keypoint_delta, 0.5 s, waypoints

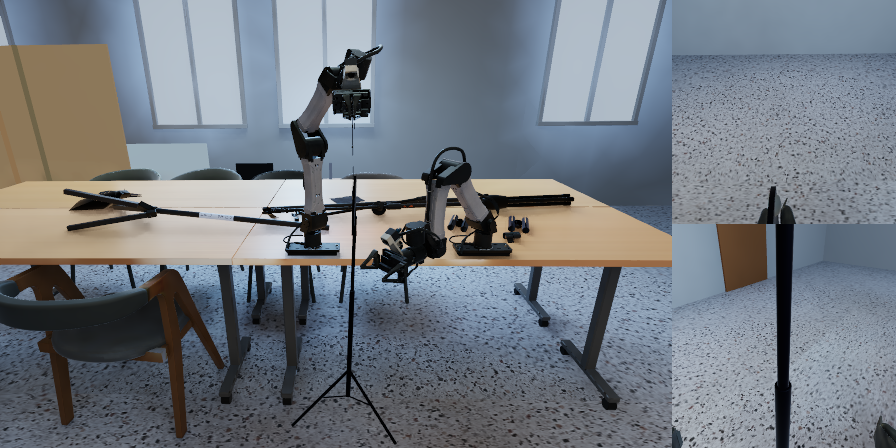R 107 528 1038, -82 9 -56, -57 -1 82, 92. L 40 80 1017, -3 35 -94, -100 2 3, 3. Camera 594, 0 34 94, 100 1 0

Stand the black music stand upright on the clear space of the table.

R490516493497501502499501504 L503504497499503501490504501
